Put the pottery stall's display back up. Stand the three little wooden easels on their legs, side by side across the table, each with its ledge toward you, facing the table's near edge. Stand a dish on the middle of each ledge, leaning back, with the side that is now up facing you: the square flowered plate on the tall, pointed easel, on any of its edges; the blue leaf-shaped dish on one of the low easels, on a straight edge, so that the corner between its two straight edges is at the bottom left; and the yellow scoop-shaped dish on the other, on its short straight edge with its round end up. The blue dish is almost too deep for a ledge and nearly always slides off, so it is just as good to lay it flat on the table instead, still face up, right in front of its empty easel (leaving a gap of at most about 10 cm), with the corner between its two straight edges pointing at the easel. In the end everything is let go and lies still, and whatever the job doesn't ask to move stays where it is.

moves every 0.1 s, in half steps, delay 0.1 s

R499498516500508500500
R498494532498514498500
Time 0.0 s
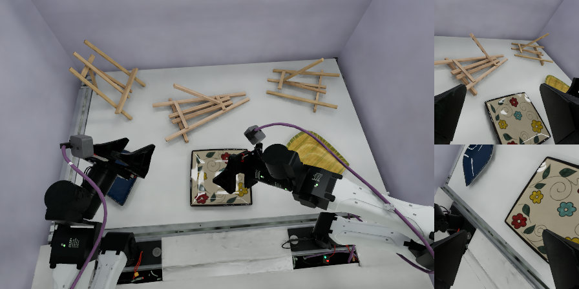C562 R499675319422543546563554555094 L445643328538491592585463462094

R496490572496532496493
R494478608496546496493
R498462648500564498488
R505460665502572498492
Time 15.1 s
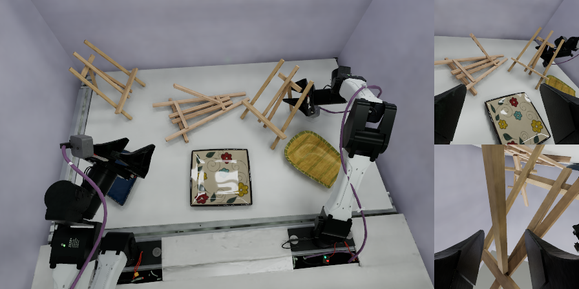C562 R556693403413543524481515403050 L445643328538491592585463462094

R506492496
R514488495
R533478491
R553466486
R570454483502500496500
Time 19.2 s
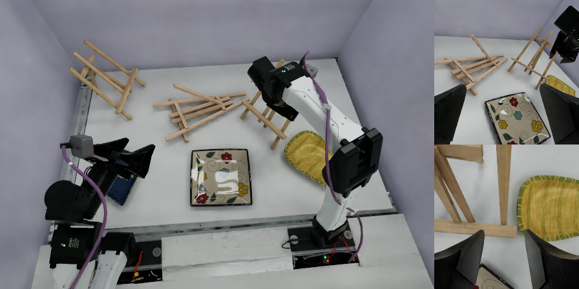C562 R554676373555571544570490429050 L445643328538491592585463462094

R513474507511502491500
R513474507511502491500
R513474507511502491500
R513474507511502491500
R512476505511502491500
R510478505509502493500
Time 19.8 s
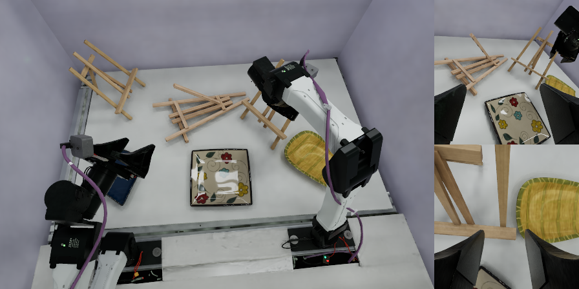C562 R555675374557569545569489429050 L445643328538491592585463462094

R506482502506502496500
R502484502
R500486500
R498486502
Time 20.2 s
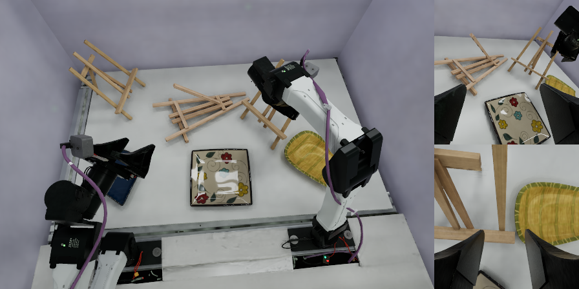C562 R556675374559567545569489428050 L445643328538491592585463462094

R498486502
R498486502
R498486502
R498486502
R500488500
R500494498
hold
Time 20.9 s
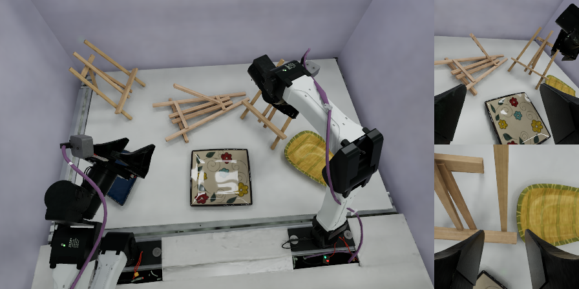C562 R555673375558566547568491428050 L445643328538491592585463462094

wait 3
R506504502
R511510509
R522522522502500498500
R534536531
R543544535502502498500
R547540540
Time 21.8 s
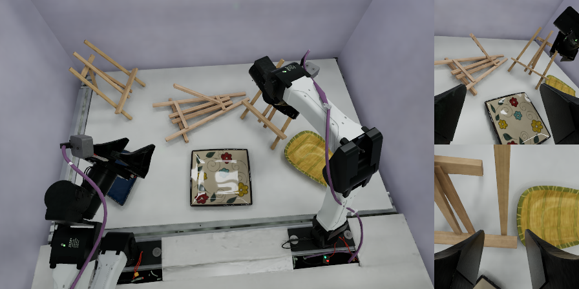C562 R559678377560566545568489427050 L445643328538491592585463462094

R539532539
R531528535506498502500
R522520528504496502500
R516516521504496502500
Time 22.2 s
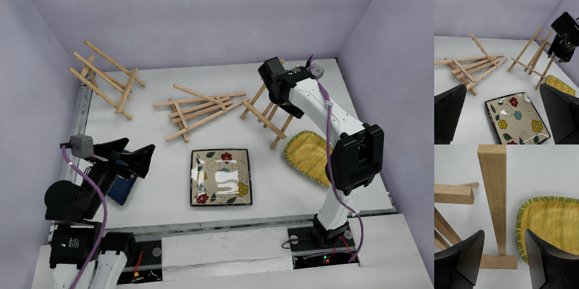C562 R564683381561565545566489426050 L445643328538491592585463462094

R511508515
R507506509
R506504504502498502460
R506504502500498504460
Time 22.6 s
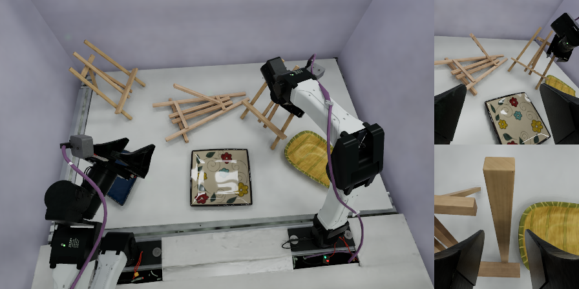C562 R565683383561565547567490427040 L445643328538491592585463462094

R506504500500498502460
R506504500500498502487
R506504498500498502488
R506504498500498502488
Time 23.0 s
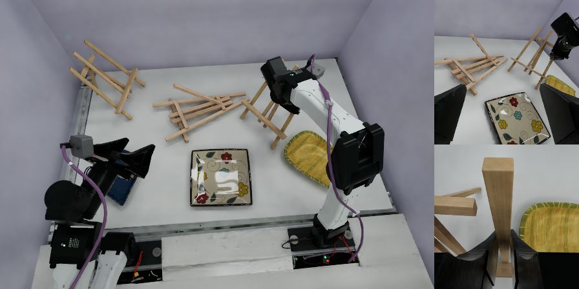C562 R565683383561564547567490426012 L445643328538491592585463462094

R506494498
R506482498498498504490
R510462505494494506490
R511444513491490509490
R523444540486480519490
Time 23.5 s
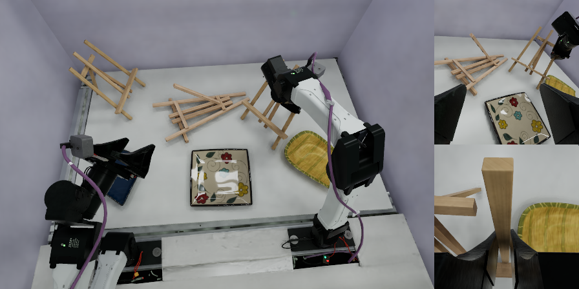C562 R565679384560565547568490427012 L445643328538491592585463462094

R532462557478468526490
R544490578474450528490
R549508592474434528490
R548512604484418525490
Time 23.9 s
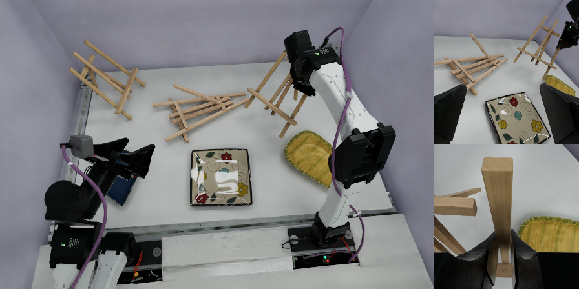C562 R575672393547574547576492436012 L445643328538491592585463462094

R545504620496410522490
R548498630511404515490
R554492635521402510490
R562498629528404502490
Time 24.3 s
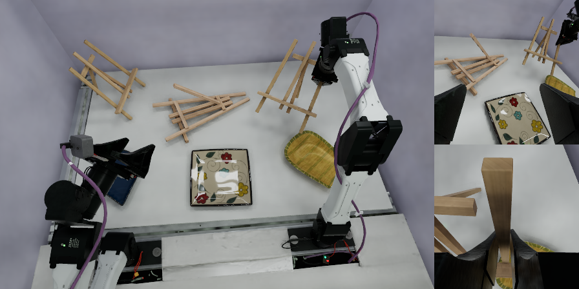C562 R587675406524580554594496465012 L445643328538491592585463462094

R568500626532406497490
R562504611537414491490
R552506600537422489490
R528508578535438493490
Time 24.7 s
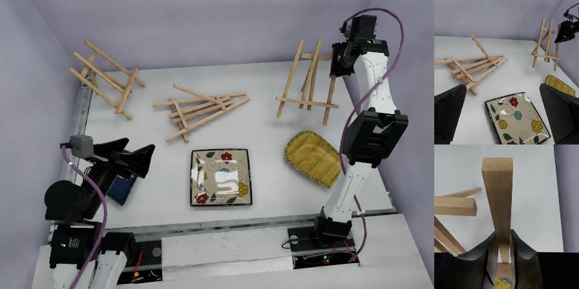C562 R601679418507576564600495496012 L445643328538491592585463462094

R509514563530452496490
R494522548524464500490
R489528537520474502490
R490520529516480503490
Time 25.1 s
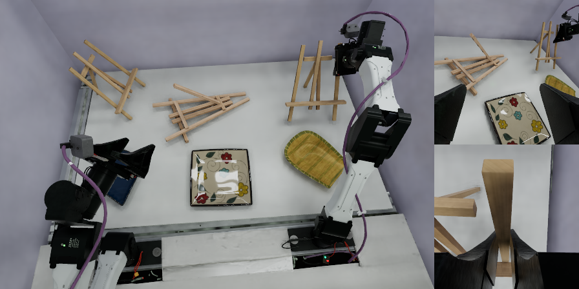C562 R604683424500571571599491510013 L445643328538491592585463462094

R488520519512484505490
R487514511508486505490
R487512509506486504490
R487512507506486504490
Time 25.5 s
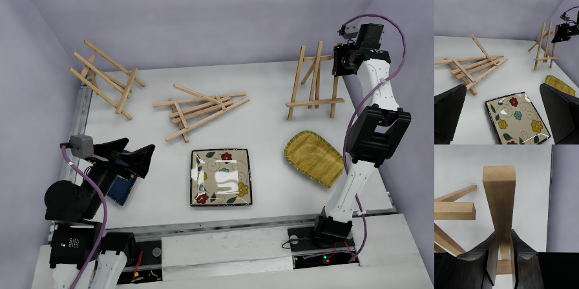C562 R604684425499569573599490510012 L445643328538491592585463462094

R489512507506486504490
R489512507506486504490
R487512507506486504490
R487512507504486506490
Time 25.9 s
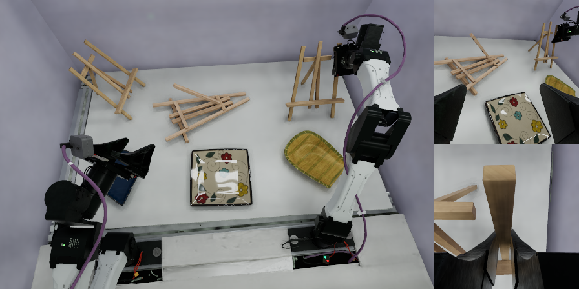C562 R604684425499569573599490510012 L445643328538491592585463462094

R487512507504486506490
R487512507504486504490
R487512507504486504490
R487512507504486506490
R489512507504486506490
R489512507504486504490
R487512507504486504490
R487512507504486506490
R487512507504486506490
R489512507504486504490
R487512507504486504490
R487512507504486506490
R489512507504486506490
R489512507504486504490
R487512507504486504490
R487512507504486504490
R489512507504486506490
R489512507504486506490
R489512507504486506490
R487512507504486504490
R487512507504486504490
R489512507504488506490
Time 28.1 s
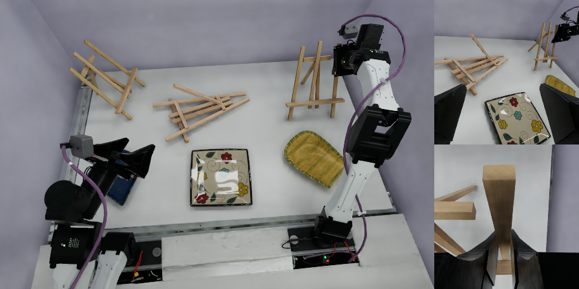C562 R604684425498568573599490512012 L445643328538491592585463462094

R490512505504490506490
R490512505504490506490
R490512505504490506538
R490512505504490506538
R490512505504490506534
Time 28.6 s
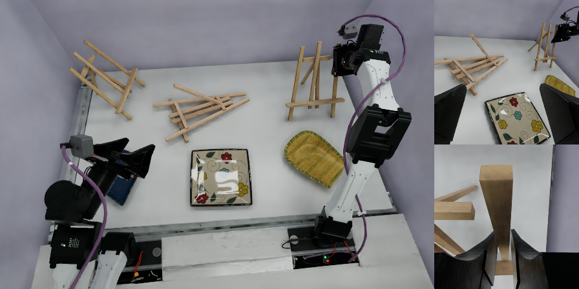C562 R603685425497569572599490513046 L445643328538491592585463462094

R491502509506492504500
R493500510506492504500
R493500510506492504500
R493500510506492504500
R494494506506492504500 L493496511494494498500
R494490500506492504500 L486494521490490495500
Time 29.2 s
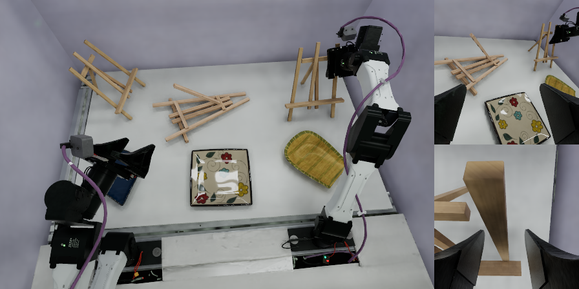C562 R603685425496569572599491513049 L445643328538491592585463462094

R497478486506492504500 L470488548479476490492
R500464470506494502500 L452482571469464486492
R504442454508494503500 L437484593461450483487
R502412444512496501500 L424492606455440480492
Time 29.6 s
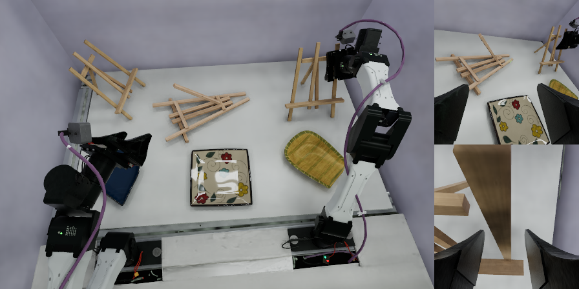C562 R603688421495572570599493515049 L441640337527501596587456476086

R500396444514496501500 L415508612453434482487
R498400446514494501500 L411516611453430484492
R495428458510494501500 L407526607457426491487
R495456465504494502500 L408530601460424495492
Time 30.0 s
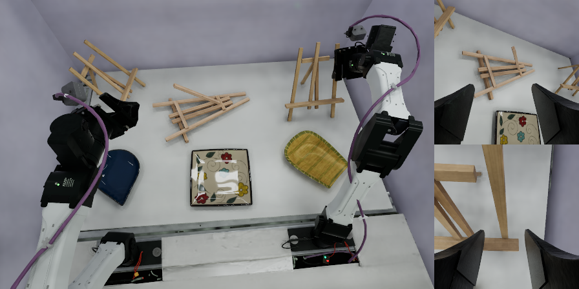C562 R604675414496568574599491514049 L431643358499526597585450514072

R494476477502494502500 L408540595464424501486
R493484485502494502500 L409540589467422505491
R495480490504494502500 L409546585469422512487
R495480492506496502500 L412554579471424516492
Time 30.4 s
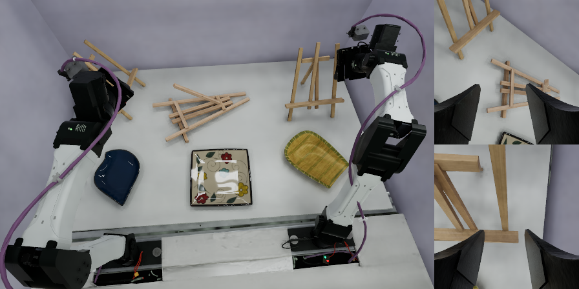C562 R604675412495569572599492515049 L420651376468543584576458550057

R495478492506496502500 L416562570472426524494
R494478494506496502500 L417564562474426528500
R496474496508496503500 L424566554477430536500
R496472496508496503500 L426566548479432540500
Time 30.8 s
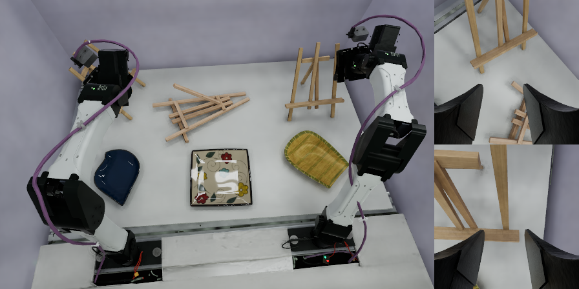C562 R604676412495570572599492515049 L411663391441550563560475576051

R496472496508496503500 L433568537480436547500
R496472496508496501500 L437564531482438553500
R496472496508496501500 L446558520486446555500
R496472496508496501500 L453552512488452557500
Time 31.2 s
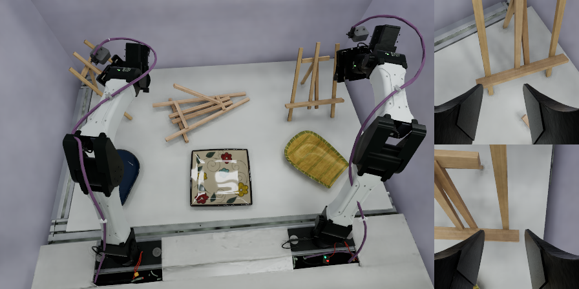C562 R604676412495570572599492515049 L404678402418541541542493591051

R494472496508496501500 L460532497490462549500
R496472496508496501500 L469510492495470544500
R496474496508496503500 L475486484498478532500
R496476496508496503500 L481472481500484524500
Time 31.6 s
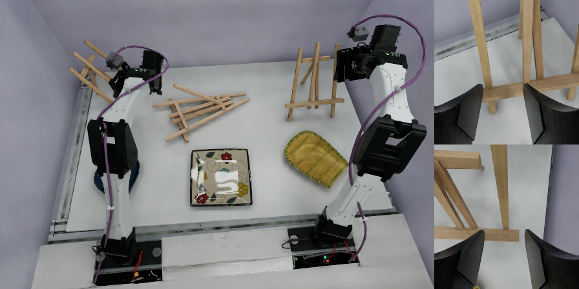C562 R604675412495569572599492515049 L401687404408528528530504595051

R496478496506496502500 L487468481501490518500
R496480498506498500500 L489474481499492514500
R496478498506498500500 L491480481497494514500
R496478498506498500500 L491482481497494512500
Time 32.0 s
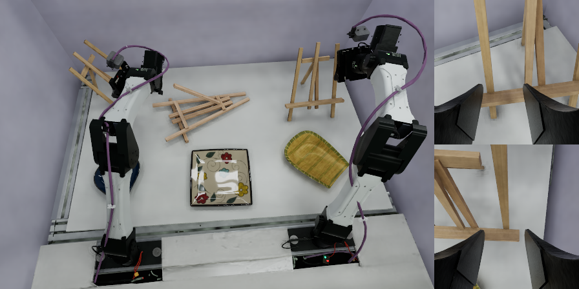C562 R604675412494569572599493515049 L400686404407526526528503596051

R496478498506498500500 L491482481497494512500
R496478498506498500500 L491482481497494512500
R496478498506498500500 L491482481497494512500
R496480498506498500500 L491482481497494512500
R496484498 L491482481497494512500
R498492500 L491482481497494512500
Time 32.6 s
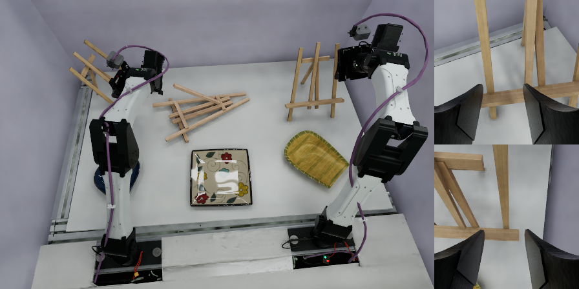C562 R604672411494568573598492515049 L400685404407525526528503596051

L493482481497494512500
R500506504 L493484483497494510500
R500506504 L495488486497496508500
R500506504 L495490488498498506500
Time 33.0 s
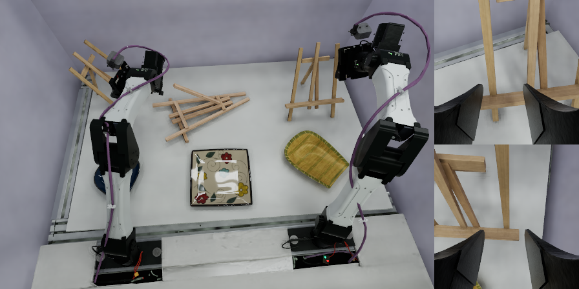C562 R604672411494567574598492516049 L399684403406522525526505596051

R502506504 L497490490
R502504504 L497490492
R500504502 L498482494
R502506502 L498480496
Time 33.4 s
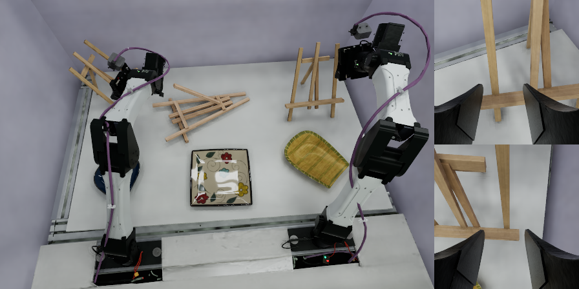C562 R603672411494567574598492516049 L399686403405522524526506596051

R502506502 L496480494
R502504504 L496480494
R502504504 L496480494
R502502504 L496480494
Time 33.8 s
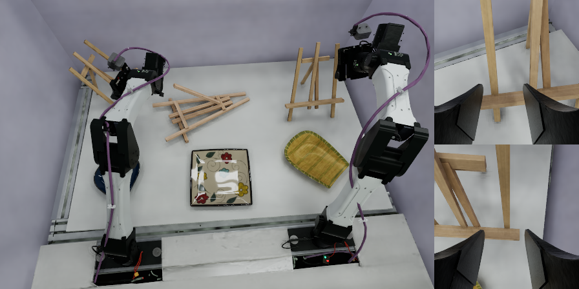C562 R603672411494567574598492516049 L399686403405522524526505596051

R502502504 L496480494
R502502504 L498480494
R502502504 L498482494
R502502504 L498482494
R502502504 L498482494
R502502504 L498482494
R502502504 L498482494
R502502504 L490482495
R502502504 L482484497
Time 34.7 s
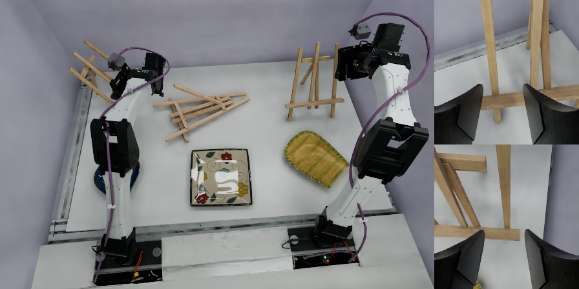C562 R603672411493567574598492516049 L399686403405521524526506596051

R502502502 L464484497502498500500
R502504502 L450478500506496500500
R502504502 L430470503510496501500
R500504502 L413468503510496499500
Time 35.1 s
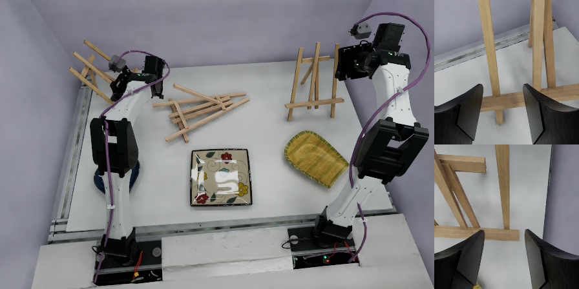C562 R604672411493567574598492516049 L396689402405520523525509596051

R500504502 L417472508510498499500
R500504502 L428472518512500497500
R500504502 L444476522510504497500
R500504500 L456480523508506495500
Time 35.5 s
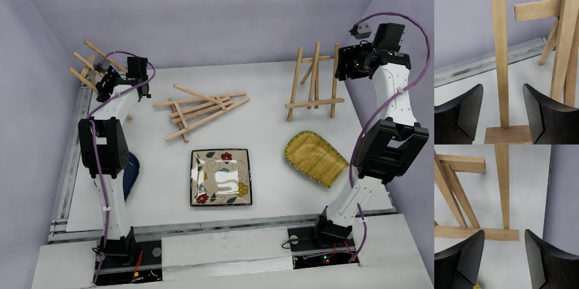C562 R604672411493567574598492516049 L384688402404518520521507597051

R500504502 L464484519506508494500
R500504502 L471486516506506494500
R500504502 L479488512504506496500
R500504500 L487488509504506496500
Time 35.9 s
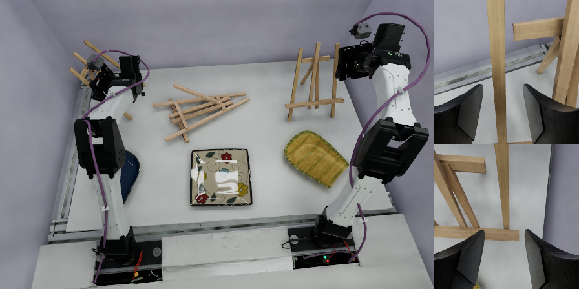C562 R604672411493567574598492516049 L380687404404518521522506597051

R500504502 L491490507504506496460
R500504502 L494490506502506496460
R500504502 L494488506504504494460
R500504500 L492484505504504494487
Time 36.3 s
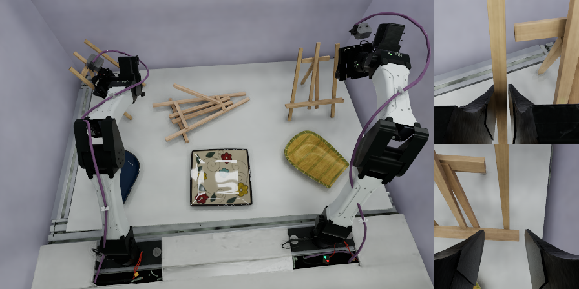C562 R604672411493567574598492516049 L380688404404518521523507597012

R500504500 L494484506504504494489
R500504502 L494484506504504494489
R500504502 L494486506504504494489
R500504500 L494474506504504494490
R500504500 L494464506504504494490
R500504500 L493446508505508492490
R500504502 L493428510505512488490
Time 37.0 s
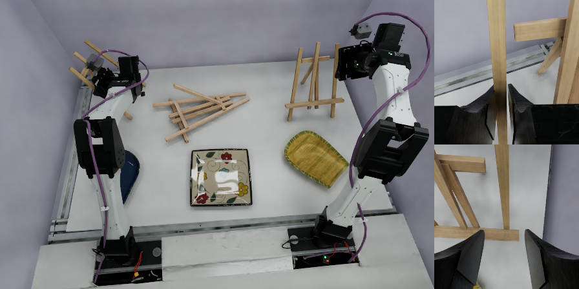C562 R604672411493567574598492516049 L380688404404519521523508597012

R500504500 L491424517506526480490
R500504502 L484420521506536472490
R500504502 L482426525508550469490
R500504502 L484438527509560467490
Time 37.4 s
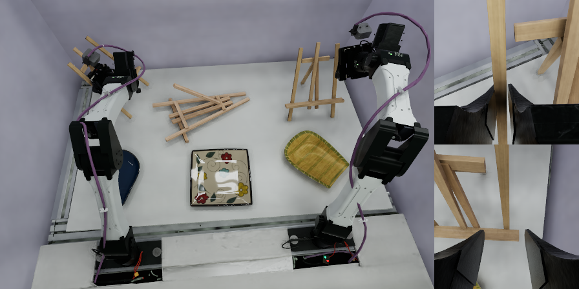C562 R604672411493567574598492516049 L379682406409528531534507594012

L494458528506572470490
R500504500 L507470537506580472490
R500504502 L519472542510584479490
R500504500 L527464544515588483490
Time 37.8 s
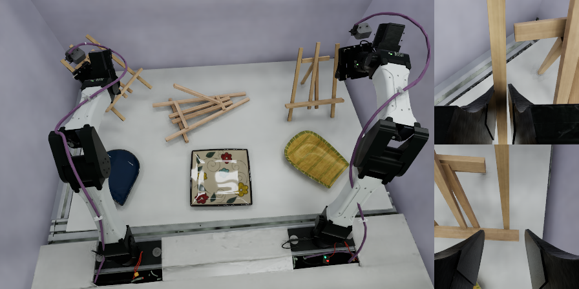C562 R604672411493567574598492516049 L376683405426543552560504580012

R500504500 L529452542523590490490
R500504500 L531442541528590496490
R500504500 L531440539532590504490
R500504500 L531438535537590509490
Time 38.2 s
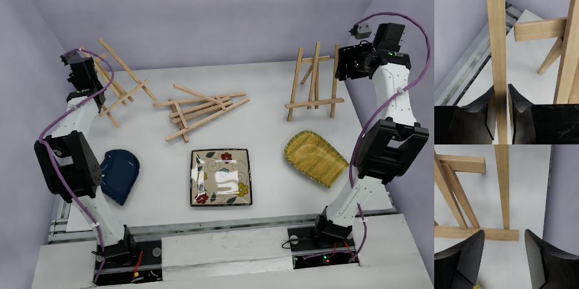C562 R604672411493567574598492516049 L377685406451546574583498556012

R500504500 L532436527539590515490
L531436518541588519490
R500504500 L531440512540580521490
R500504500 L534446507540570523490
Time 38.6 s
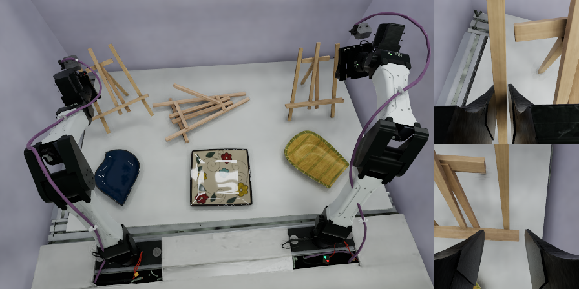C562 R604672411493567574598492516049 L377687406477538590597497526012

R500504500 L533456509535556519490
R500504500 L533466509529542516490
L529474510523532512490
L523484510519524508490
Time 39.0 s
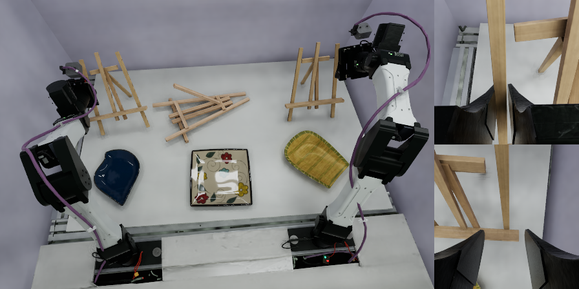C562 R604672411493567574598492516049 L379688406491529595600501509012

L515486509518518505490
L511490509514516503490
L509490509512514503490
L507488509512514503490
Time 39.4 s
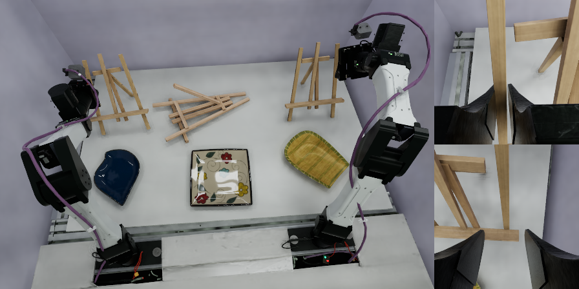C562 R604672411493567574598492516049 L380688406493526596600503507012

L507490509510512501490
L507490509510512501490
L505488508510512501490
L505488508510512501490
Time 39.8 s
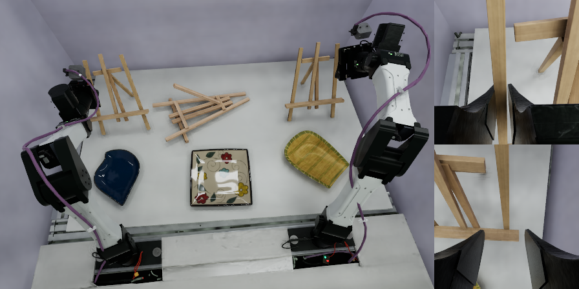C562 R604672411493567574598492516049 L381688406493526596600503506012

L505488508510512501490
L505488508510512501490
L505490508510512501490
L505490508508510501490
L504490506506508500490
L506490504506506500490
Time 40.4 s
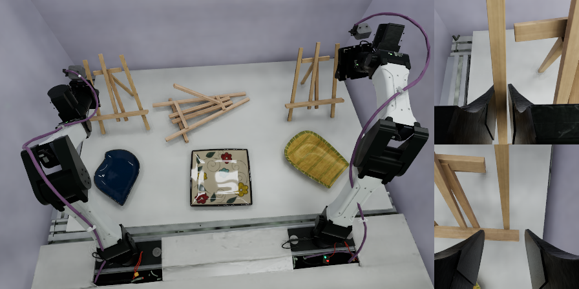C562 R604672411493567574598492516049 L381688406496524597600503504012

L504490504506506502490
L504490504506504502490
L504492504504504500490
L504492504504504500490
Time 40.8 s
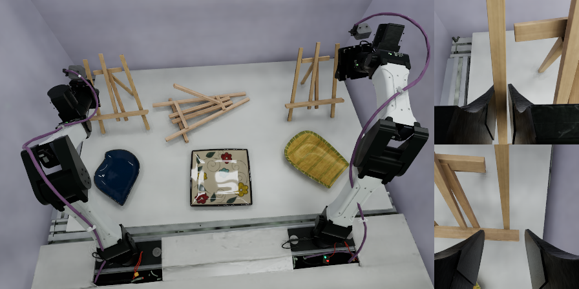C562 R604672411493567574598492516049 L381687406496523597600503503012

L504492504
L504492504
L504492504
L504492504
L504492504
L502494502
L500496502
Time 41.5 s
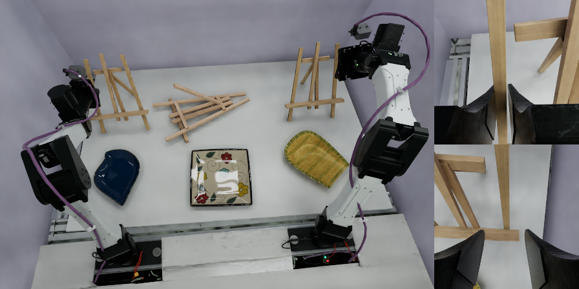C562 R604672411493567574598492516049 L381687406498522597600503502012

L500496502
hold
hold
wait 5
L498498500500500500539
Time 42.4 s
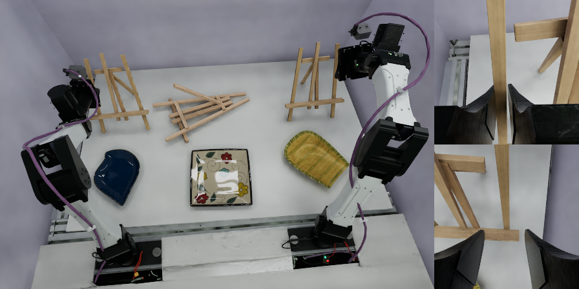C562 R604672411493567574598492516049 L382687407498522598600503501012

L498498500500500500539
L498498500500500500535
hold
hold
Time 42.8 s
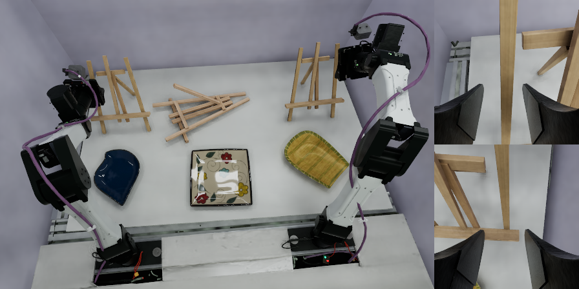C562 R604672411493567574598492516049 L381686407498521598600503501050

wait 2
L501500490
L500498480
L501492456
L503488434
L509478414498502502500
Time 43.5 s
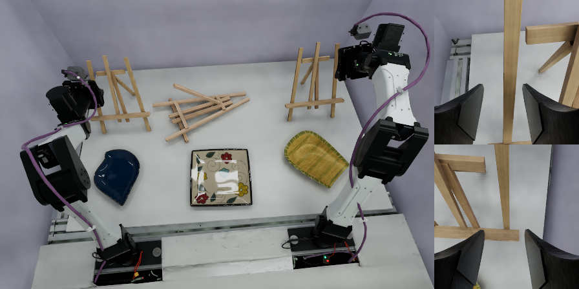C562 R604672411493567574598492516049 L381689403498524597600502502050

L513458409502502506500
L524462420495508514500
L536482429484514521500
L549508444467522532500
